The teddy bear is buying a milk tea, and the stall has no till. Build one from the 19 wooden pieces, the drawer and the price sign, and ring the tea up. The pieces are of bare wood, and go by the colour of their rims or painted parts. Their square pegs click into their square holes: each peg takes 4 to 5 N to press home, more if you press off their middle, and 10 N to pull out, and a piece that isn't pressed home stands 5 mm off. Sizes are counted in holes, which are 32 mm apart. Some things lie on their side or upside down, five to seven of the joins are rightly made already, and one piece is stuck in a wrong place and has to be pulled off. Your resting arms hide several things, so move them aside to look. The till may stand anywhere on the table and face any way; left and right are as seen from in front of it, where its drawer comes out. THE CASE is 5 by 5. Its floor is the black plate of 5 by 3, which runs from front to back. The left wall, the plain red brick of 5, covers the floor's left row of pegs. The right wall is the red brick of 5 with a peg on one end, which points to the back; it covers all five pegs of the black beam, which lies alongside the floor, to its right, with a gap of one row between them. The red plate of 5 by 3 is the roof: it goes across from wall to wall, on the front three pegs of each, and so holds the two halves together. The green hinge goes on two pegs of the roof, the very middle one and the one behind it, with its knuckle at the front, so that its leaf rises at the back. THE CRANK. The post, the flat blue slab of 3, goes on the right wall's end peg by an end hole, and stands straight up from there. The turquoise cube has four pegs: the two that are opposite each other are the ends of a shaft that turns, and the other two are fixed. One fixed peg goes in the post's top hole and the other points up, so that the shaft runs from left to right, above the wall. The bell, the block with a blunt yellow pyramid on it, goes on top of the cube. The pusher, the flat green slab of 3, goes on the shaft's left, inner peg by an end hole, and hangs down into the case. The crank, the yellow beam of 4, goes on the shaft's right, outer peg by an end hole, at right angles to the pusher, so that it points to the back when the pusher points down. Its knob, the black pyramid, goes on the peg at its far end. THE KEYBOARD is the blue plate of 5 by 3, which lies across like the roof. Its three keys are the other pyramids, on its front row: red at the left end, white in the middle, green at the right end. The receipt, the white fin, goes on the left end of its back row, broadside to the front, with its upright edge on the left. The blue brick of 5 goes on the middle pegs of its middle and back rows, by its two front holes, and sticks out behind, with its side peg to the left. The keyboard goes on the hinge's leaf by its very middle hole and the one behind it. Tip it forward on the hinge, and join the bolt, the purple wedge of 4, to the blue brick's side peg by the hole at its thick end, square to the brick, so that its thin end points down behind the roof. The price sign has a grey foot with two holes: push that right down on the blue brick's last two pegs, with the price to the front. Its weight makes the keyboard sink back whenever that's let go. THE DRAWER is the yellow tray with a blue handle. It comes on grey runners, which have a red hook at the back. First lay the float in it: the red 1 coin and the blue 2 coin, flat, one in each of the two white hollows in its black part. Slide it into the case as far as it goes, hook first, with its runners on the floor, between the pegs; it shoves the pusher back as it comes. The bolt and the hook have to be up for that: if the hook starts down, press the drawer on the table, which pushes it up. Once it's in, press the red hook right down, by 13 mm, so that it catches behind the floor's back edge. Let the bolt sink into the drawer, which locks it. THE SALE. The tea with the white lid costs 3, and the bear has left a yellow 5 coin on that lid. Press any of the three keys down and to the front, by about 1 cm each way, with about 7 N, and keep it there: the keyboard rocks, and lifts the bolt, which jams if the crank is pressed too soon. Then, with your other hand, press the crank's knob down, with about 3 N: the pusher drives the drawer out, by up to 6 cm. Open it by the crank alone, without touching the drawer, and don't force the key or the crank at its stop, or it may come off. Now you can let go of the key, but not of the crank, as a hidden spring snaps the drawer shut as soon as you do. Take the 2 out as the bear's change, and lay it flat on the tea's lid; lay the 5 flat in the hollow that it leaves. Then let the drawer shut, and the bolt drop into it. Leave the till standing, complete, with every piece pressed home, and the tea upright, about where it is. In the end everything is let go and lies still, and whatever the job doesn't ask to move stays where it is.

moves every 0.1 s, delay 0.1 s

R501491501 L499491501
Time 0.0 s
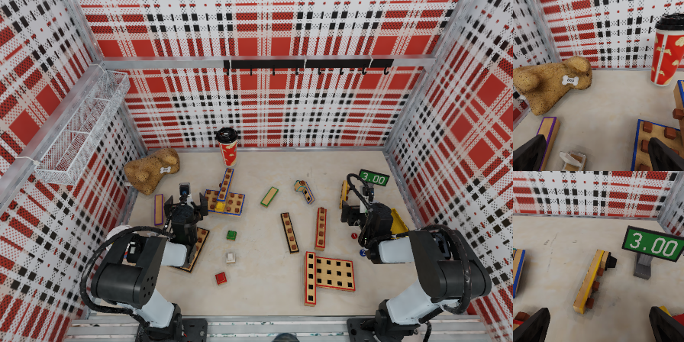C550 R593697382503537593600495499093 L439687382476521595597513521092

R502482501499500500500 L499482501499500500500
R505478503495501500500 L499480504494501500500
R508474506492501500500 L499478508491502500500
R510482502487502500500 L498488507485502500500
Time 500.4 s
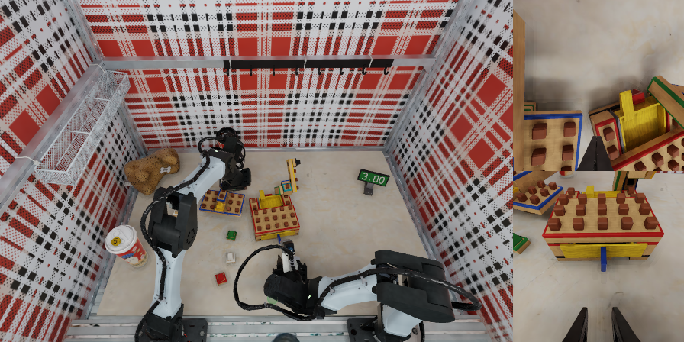C550 R523707335485550585598501517023 L489695396529592527596472493000

R505505498 L463466504520503514500
R505505498 L466471502518503513500
R504504498 L468474503517502513500
R504504498 L471477504516502512500
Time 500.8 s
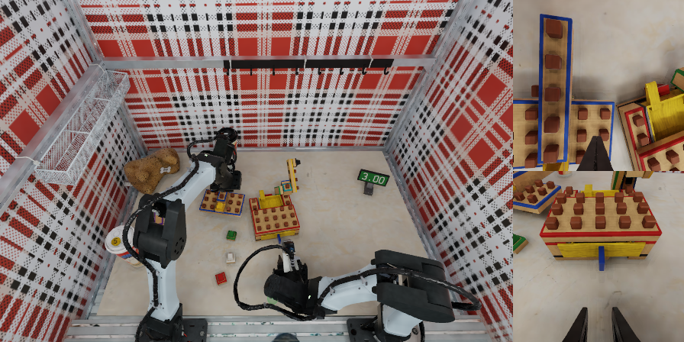C550 R524707335485550585599501517023 L480692394519592535598484488000

R504504498 L474481503515502511500
R503504498 L477481504514501509500
R503504498 L484479506513501507500
R503504498 L490481509511500504500
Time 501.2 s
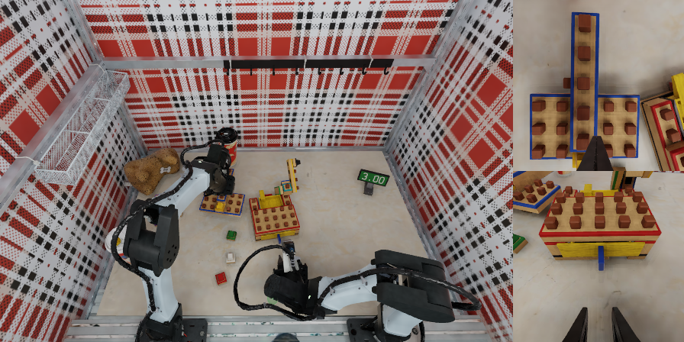C550 R524707335485550585599500517023 L472693391510591541599497484000

R503504498 L495484510510500502500
R503504498 L497488508509499501500
R503504498 L497490507508499500500
R503503499 L497489507508499500500
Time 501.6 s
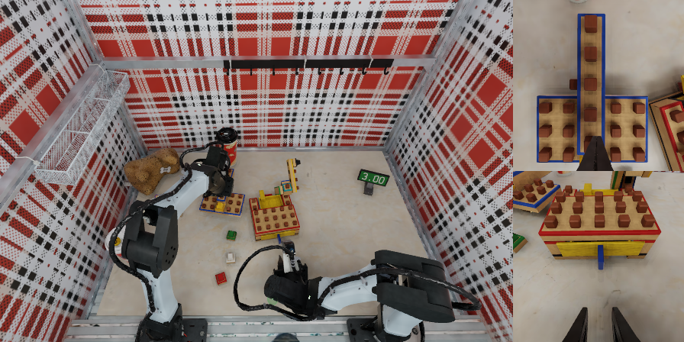C550 R524707334486550585599500517023 L471694392509590543598499483000

R502503500 L498488508508499500500
R501502500 L498487508508498499500
L498484508508498499500
L498483508507498499500
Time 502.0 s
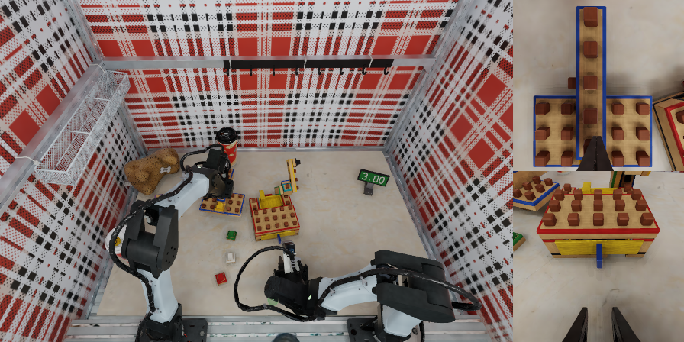C550 R525707334486550585599499517023 L471696392509590543598499482000

L498482507507498500500
L498482507507498500500
L498482507507498500500
L498482507507499499500
L499482507507499499500
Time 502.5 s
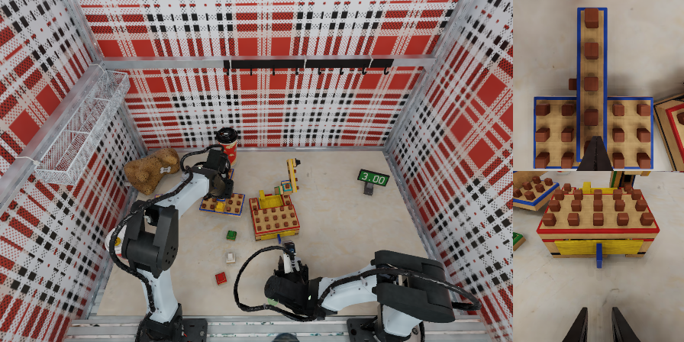C550 R525708334486550585599499517023 L471696392508589544598499482000

L499482507506499499500
L499482506506499499500
L499482506506499499500
L499482506506499499500
L499482506506499499500
L499482506506499499500
L499483506506499499500
L499485506505499499500
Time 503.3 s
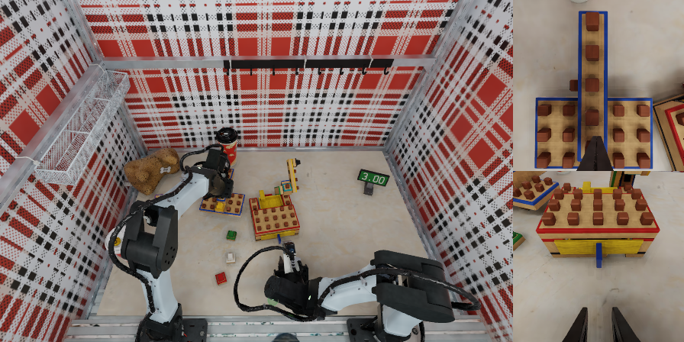C550 R525708334486550585599499517023 L471695392509589545598499483000

L499491504504499500500
L499496503
L499497503
L500498502
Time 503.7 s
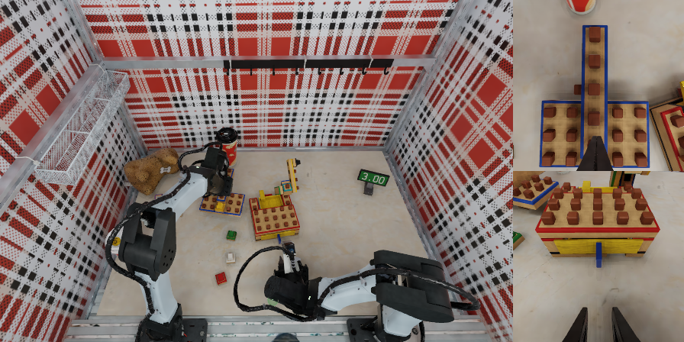C550 R525708334486550585599499517023 L471692393509587548599499483000

L500498502
L500498501
L500498501
L500498501
L500498501
L500498501
L500498501501499500540
L500498501500499500540
L500499500500500500534
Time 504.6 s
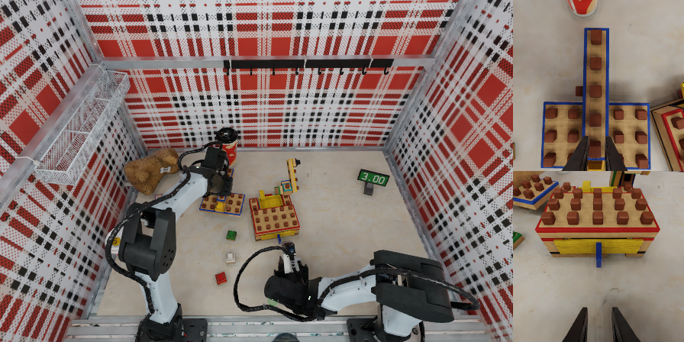C550 R525708334486550585599499517023 L470692394508587549599500483027

L501499500500500500511
L501499500500500500506
hold
hold
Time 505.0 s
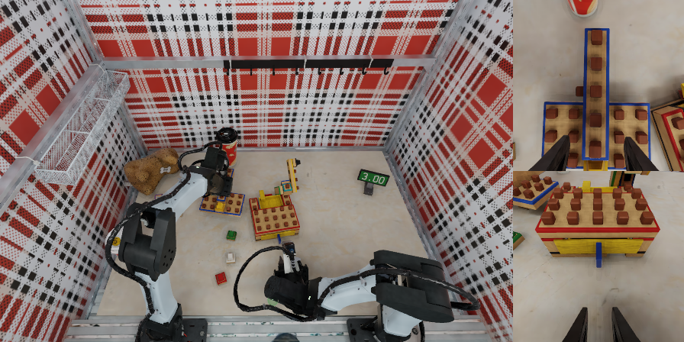C550 R525708334486550585599499517023 L470692394508587549599500483049

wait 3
L499505501
L497511501500499500500
L498517501
L498523500
L498525501
L499524502
